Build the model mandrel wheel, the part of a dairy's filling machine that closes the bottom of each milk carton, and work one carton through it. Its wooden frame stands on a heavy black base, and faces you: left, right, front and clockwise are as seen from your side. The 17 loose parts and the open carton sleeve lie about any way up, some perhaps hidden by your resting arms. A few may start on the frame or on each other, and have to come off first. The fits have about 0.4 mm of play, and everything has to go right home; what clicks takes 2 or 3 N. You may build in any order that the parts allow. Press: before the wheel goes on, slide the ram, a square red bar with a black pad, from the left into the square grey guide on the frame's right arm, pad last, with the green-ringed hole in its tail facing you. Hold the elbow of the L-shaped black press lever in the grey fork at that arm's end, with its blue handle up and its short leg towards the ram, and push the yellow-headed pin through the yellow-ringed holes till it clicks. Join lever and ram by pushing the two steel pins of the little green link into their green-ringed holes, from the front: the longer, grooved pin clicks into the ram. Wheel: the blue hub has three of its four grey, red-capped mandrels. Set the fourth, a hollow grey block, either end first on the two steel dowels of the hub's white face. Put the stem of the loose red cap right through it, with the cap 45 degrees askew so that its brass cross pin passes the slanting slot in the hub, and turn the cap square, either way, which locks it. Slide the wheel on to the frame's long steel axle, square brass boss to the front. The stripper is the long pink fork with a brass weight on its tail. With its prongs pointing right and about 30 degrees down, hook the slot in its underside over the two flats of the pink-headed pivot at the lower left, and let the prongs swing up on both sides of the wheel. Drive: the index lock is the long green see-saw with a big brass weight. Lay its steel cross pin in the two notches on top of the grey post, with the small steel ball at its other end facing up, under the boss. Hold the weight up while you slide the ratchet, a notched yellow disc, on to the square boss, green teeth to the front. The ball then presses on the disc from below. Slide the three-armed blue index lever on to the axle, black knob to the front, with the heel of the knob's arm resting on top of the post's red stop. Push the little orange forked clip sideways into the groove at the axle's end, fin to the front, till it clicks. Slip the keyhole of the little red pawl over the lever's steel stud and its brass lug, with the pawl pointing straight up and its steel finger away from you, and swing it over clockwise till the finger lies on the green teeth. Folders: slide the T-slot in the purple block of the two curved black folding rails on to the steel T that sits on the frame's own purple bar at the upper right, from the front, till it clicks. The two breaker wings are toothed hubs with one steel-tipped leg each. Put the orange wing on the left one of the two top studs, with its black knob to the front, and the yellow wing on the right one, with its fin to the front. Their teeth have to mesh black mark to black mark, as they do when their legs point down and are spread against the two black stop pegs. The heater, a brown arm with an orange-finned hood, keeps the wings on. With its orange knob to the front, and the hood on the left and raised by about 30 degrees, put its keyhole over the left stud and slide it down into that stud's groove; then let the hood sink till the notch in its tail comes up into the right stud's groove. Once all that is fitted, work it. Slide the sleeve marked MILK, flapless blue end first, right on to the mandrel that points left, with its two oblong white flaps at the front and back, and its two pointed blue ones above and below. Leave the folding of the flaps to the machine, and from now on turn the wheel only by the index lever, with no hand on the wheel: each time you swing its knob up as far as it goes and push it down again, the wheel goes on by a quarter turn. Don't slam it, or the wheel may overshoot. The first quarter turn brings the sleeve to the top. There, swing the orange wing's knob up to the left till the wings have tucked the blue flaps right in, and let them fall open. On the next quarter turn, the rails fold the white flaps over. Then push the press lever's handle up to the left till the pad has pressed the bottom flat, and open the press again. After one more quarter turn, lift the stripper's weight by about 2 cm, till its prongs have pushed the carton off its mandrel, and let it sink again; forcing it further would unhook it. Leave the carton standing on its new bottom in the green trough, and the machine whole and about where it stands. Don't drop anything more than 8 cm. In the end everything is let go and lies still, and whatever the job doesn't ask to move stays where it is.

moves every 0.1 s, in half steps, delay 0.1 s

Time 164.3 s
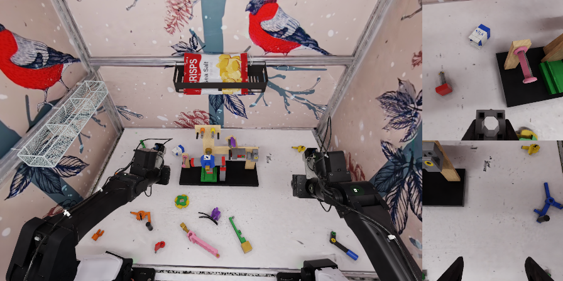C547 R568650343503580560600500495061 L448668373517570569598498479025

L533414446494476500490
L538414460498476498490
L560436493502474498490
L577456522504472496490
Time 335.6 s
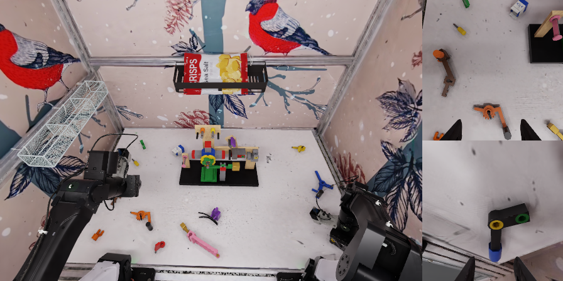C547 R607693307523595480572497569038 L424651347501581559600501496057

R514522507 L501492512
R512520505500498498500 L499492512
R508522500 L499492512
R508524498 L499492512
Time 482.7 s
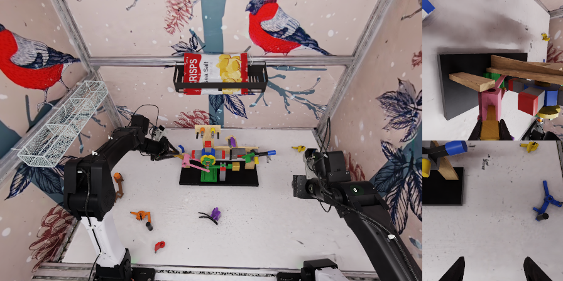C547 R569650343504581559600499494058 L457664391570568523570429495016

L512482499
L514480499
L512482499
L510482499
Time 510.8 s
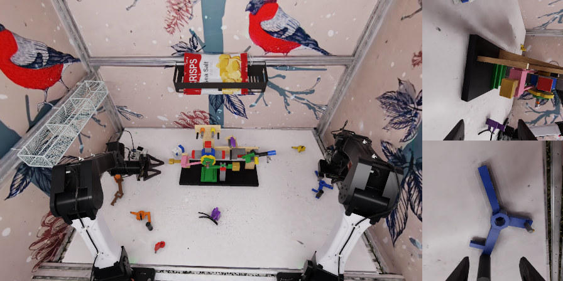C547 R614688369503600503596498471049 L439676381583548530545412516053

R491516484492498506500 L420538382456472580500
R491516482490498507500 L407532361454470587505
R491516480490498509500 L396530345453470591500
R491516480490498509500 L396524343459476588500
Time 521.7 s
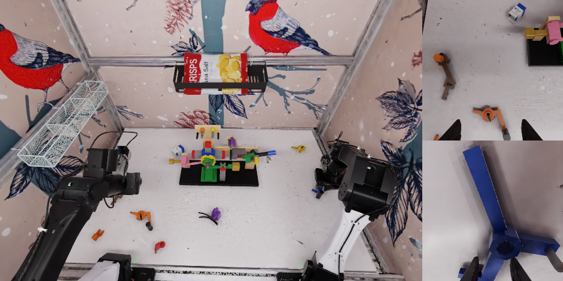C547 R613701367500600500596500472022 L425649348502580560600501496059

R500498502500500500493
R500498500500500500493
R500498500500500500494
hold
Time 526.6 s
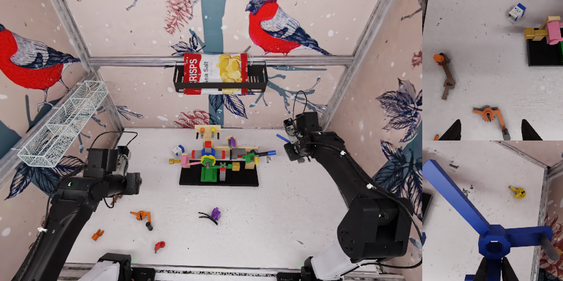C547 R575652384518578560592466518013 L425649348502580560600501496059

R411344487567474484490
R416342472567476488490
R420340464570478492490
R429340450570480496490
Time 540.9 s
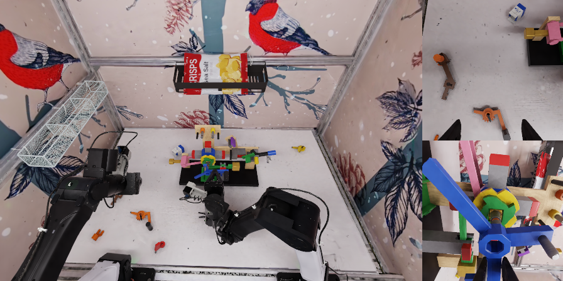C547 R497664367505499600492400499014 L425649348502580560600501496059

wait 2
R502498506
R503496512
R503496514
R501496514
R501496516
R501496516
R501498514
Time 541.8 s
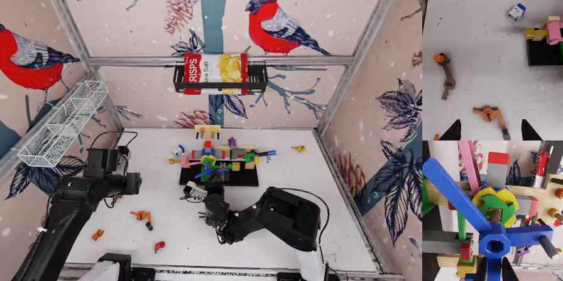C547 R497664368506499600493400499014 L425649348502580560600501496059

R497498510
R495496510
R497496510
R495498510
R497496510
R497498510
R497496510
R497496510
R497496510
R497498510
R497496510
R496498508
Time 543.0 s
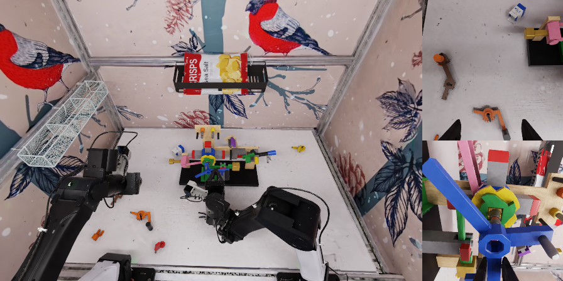C547 R498664368506499600493400499014 L425649348502580560600501496059

R494498506
R494498506
R494498506
R494496506
R494496506
R496498506
R496498506
R496498506
R496498506
R496498506
R496498506
R496498504
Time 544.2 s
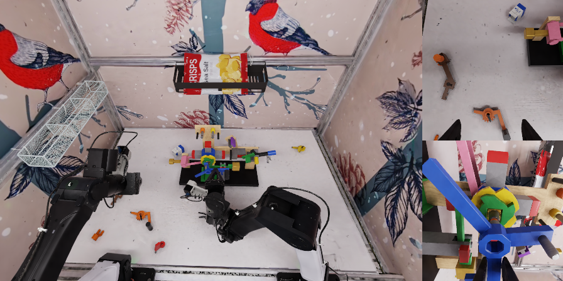C547 R497663369506499600493400499014 L425649348502580560600501496059

hold
hold
hold
R498502502
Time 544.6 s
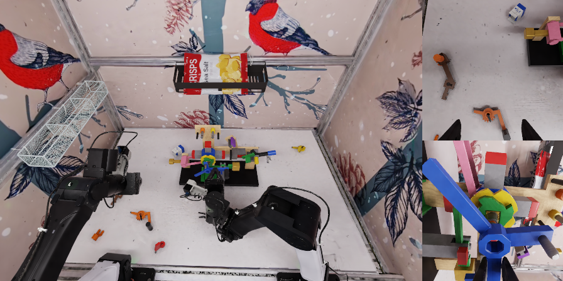C547 R497663369506499600493400499014 L425649348502580560600501496059

R498502504
R498502504
R500502504
R500504504
R500504502
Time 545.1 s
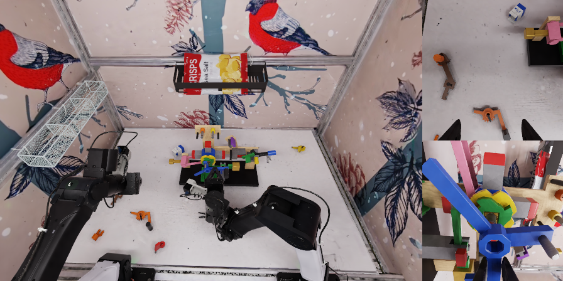C547 R497663370505499600493400499014 L425649348502580560600501496059

R500504502
R498504500
R498504500
R500504500
R500504500
R500506500
R500504500
R500506500
R500504500
R500504500
R500506500
R500506500
R500506500
R500504500
R500504500
R500504500
R500506500
R500504500
R500506500
R500504500
R500504500
R500506500
R500504500
R500504500
R500504500
R500506500
R500504500
R500504500
R500504500
R500504500
R500504500
R500504500
R500504500
R500504500
R500504500
R500504500
R500504500
R500504500
R500504500
R500504500
hold
hold
hold
R500504502
R500504502
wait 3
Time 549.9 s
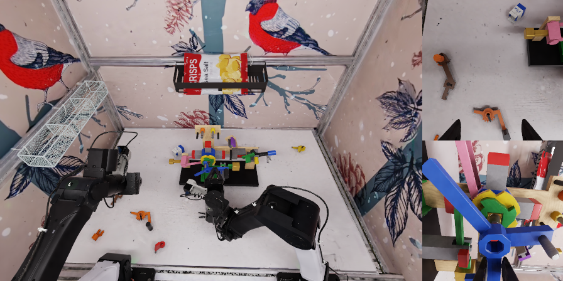C547 R497664370506499600492400500014 L425649348502580560600501496059

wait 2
R500498502
R500500504
R500498506
R498498508
R498496508
R499498510
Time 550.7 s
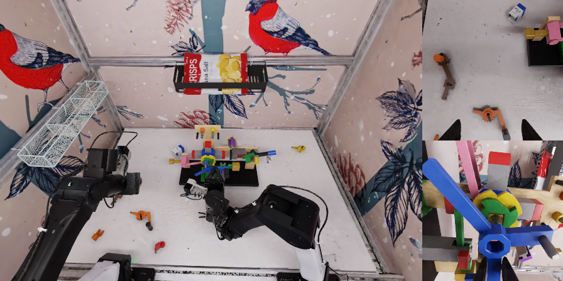C547 R497664371505499600492400499014 L425649348502580560600501496059

R499498512
R499498510
R498500508
R498500504
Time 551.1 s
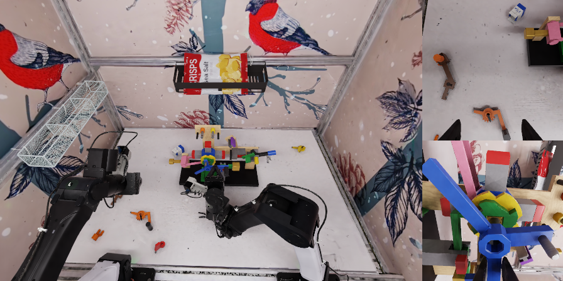C547 R497664372506499600493400499014 L425649348502580560600501496059

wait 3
R502500504
R506500504500502500490
R508500508
R509500512500504500490
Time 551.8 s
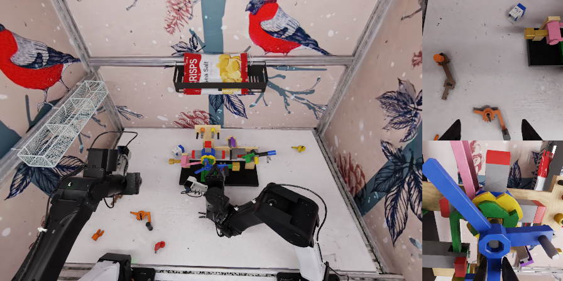C547 R497664373505499600493400499014 L425649348502580560600501496059

R507500516
R507500518
R507500516
R507500514
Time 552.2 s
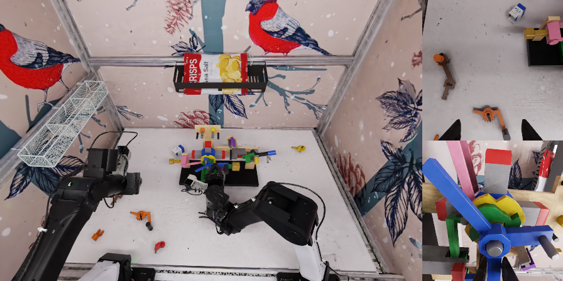C547 R497664375505499600493400499014 L425649348502580560600501496059

R507498516
R507500514
R507500512
R509498510
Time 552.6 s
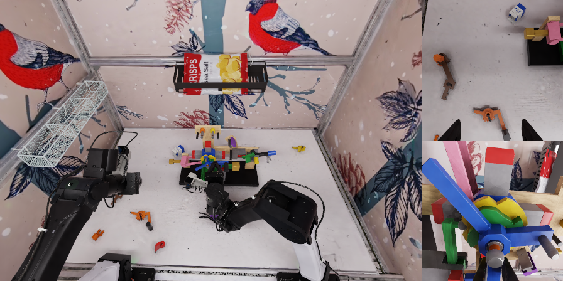C547 R497664377505499600493400499014 L425649348502580560600501496059

R508498508
R508500508
R508498508
R510498507
R510498507
R510498507
R510498507
R510498507
R508498508
R508498508
R502500502500502506490
R498502498501498510490
R498502500501498510490
R500502500500500508490
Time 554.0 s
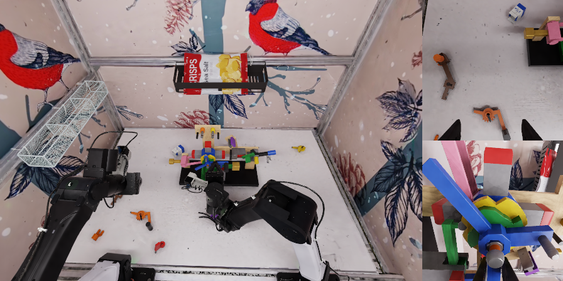C547 R497664377505499600495400499014 L425649348502580560600501496059

hold
hold
hold
R500500500500500502514
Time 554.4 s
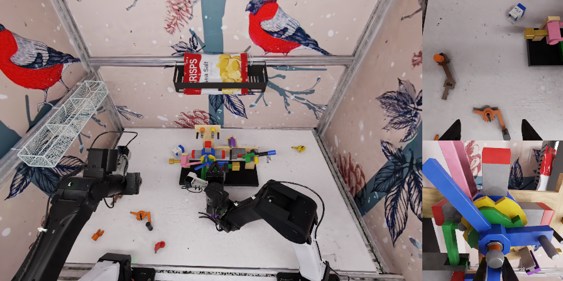C547 R497664378505499600498400499014 L425649348502580560600501496059

hold
R498500500500500500522
R494502494500498498511
R487504489500496498507
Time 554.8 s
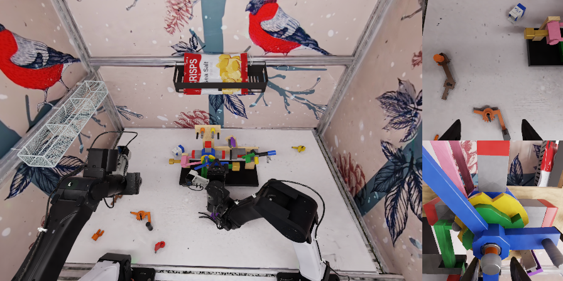C547 R499663379507499600499400499033 L425649348502580560600501496059

R489506489
R489504489
R489504489
R489504489
R489504489
R489504489
R489504489
R489502489
R491504490
R494502492
R494502492
R494502492
R494502492
R494502492
R496502492
R496502494
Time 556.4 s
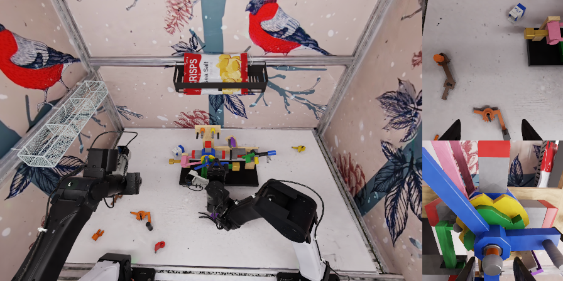C547 R498664379507499600499400499037 L425649348502580560600501496059

R500504496
R500504496
R502504496
R502504498
R502504498
R500504496
R502504498
R502504498
R502504498
R502504498
R502504498
R502504498
R502504498
R502504498
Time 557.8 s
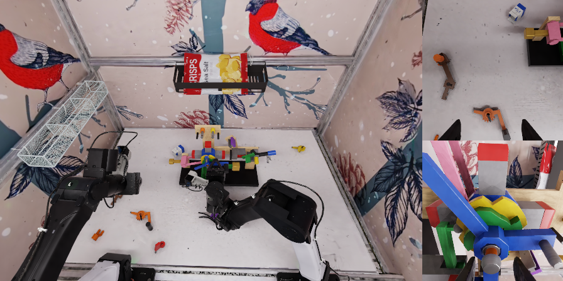C547 R498664378506499600499400499037 L425649348502580560600501496059

R500504498
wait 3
R497500490 L482514499495500510500
R497500482 L464528498487502521500
R496498464 L429558490470504536489
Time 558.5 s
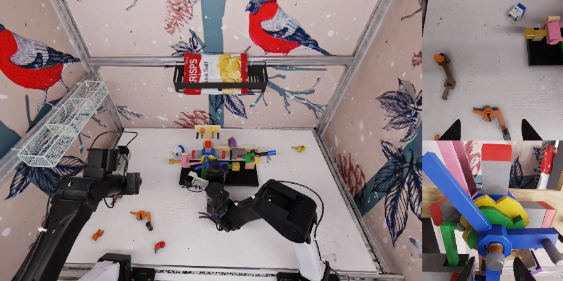C547 R498664378506499600498400499037 L424649348501580560600502495059

R499494452 L401584479456504546489
R499480452500498506506 L382606458439508549486
R500462458501496512506 L379612438428514548492
R507430474501492522506 L381604416422520540493
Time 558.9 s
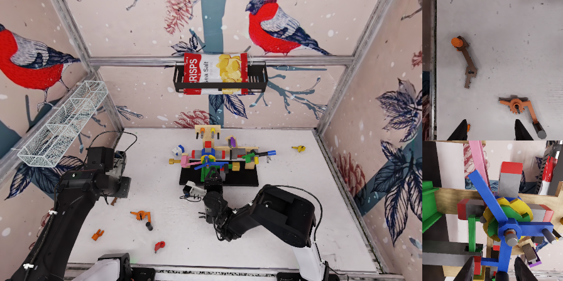C547 R495668370502501600494400501041 L410661347485589542598519494044

R511414485499490528500 L391594404418524532500
R513410489498486530505 L404586393419526520500
R511416489496482532500 L416580388420528510500
R513424485494478530500 L434576397432524504500
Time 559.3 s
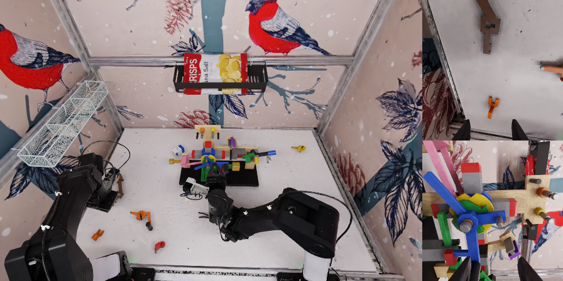C547 R496655367497500600507400500047 L392675335473596508594528479040

R515430481490476531500 L451572410446520499500
R521432475488474533505 L474560431462514496500
R524432469486472535505 L485546451476508495500
R532436458482470539506 L495526472486506497500
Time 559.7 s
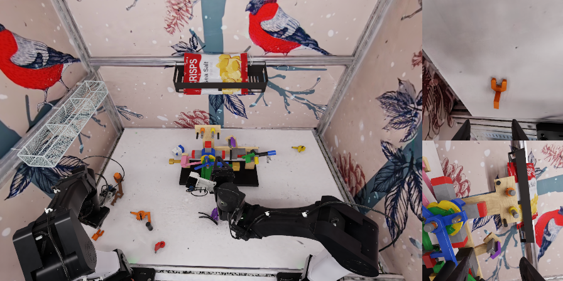C547 R498642363485500599522403504051 L384686324474596486592521467040

R537440450478468539500 L497514480490504499500
R549450441472468544505 L501508484492502498500
R555464435468466544500 L503508482490500497500
R572500456456478540500 L505508480490500497500
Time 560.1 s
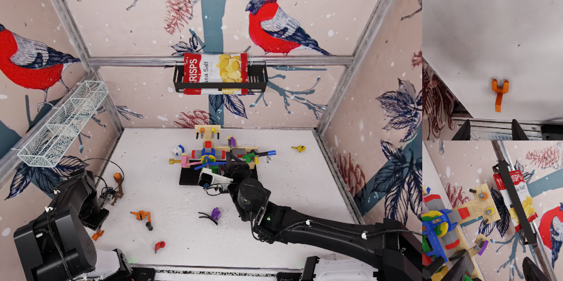C547 R505629355470501595542410515057 L383687323473595486591521465040

R583530480446490537500 L505508480490500497500
R601568513430512534500 L505506480492500496500
R614588528422526532500 L505506480492500496500
R625584523418538538500 L505506480490500497500
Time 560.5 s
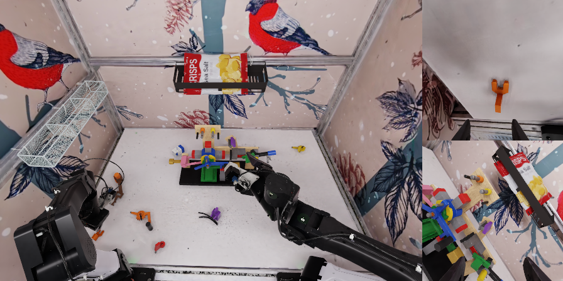C547 R520631354469517593558425533057 L383687323473595486591520465040

R635576509418546544500 L505506480490500497500
R633568483423552550500 L505506480492500496500
R632562463425558552500 L505506480492500496500
R621558440429562556500 L505506480492500496500
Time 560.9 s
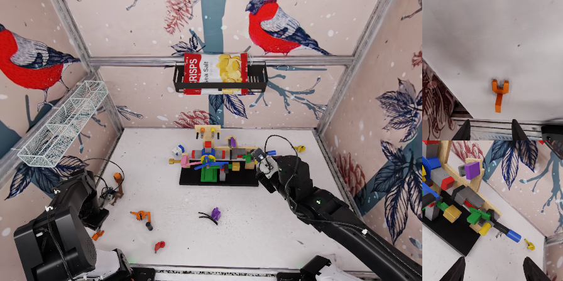C547 R543642358488548587579452537057 L383687323473595486591520465040

R614550424433566558500 L505506480492500496500
R600538415441566555500 L505506480492498496500
R587528411449566553500 L505506482492498496500
R560512425464552542500 L505504482492500496500
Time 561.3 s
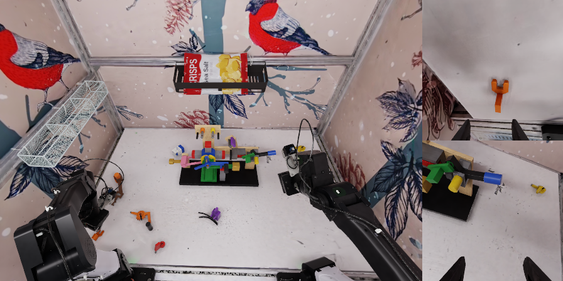C547 R562650351502572570597482515057 L383688323473595485591520465040

R541500440476540531500 L505504482492500496500
R518492459487524521500 L505504482492500496500
R509486474495514512500 L505504482492500498500
R503486482498508508500 L505504482492498498500
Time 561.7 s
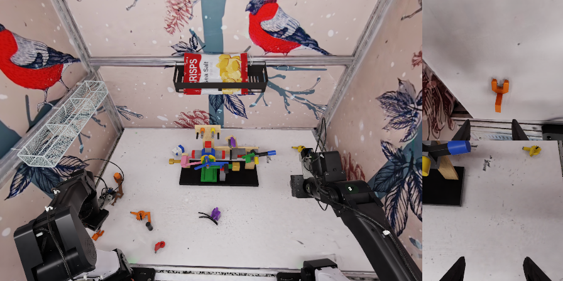C547 R568652344504581559600496498057 L383688323473595485591520464040

R503484486500506506500 L505504484492498498500
R503482490502504506500 L505504486494498496500
R503480490502504504500 L505504486494500496500
R504480492502504504500 L507504486494500496500
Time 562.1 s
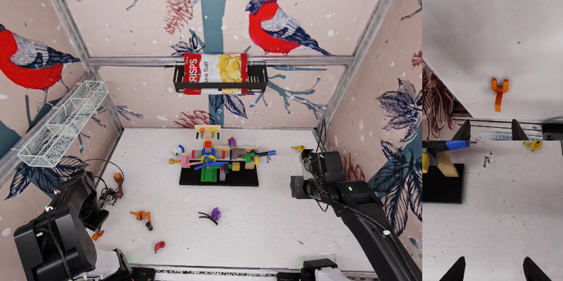C547 R568653344504582558600498497057 L383688322473595485591520464040

R504480492504504504500 L507504486494500496500
R504480492504504504500 L507504486494500496500
R504480492504504504500 L507504486494500496500
R504480492504504504500 L507504486494500496500
R504480492504504504500 L507504486494500496500
R504480492504504504500 L505502488494498498500
R504482494 L504502492
R504486496 L502500496
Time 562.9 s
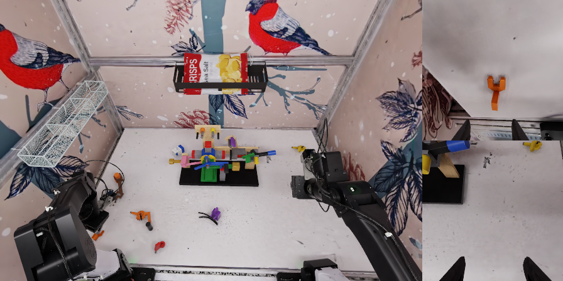C547 R568651343503581559600499496057 L384688321474595483591518464040

R502496496
hold
hold
hold
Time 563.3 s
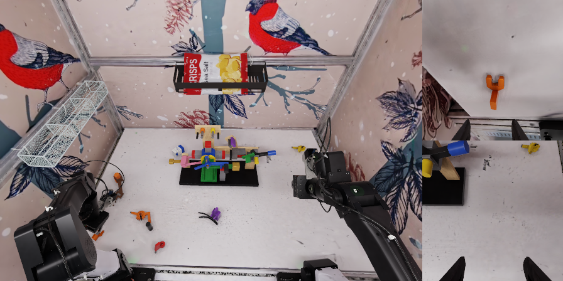C547 R569650343503581559600500495057 L384688321474595482591518464040

L496508500500500500500
L494514502502500502500
L492528498
L488532499
L486532501506502502500
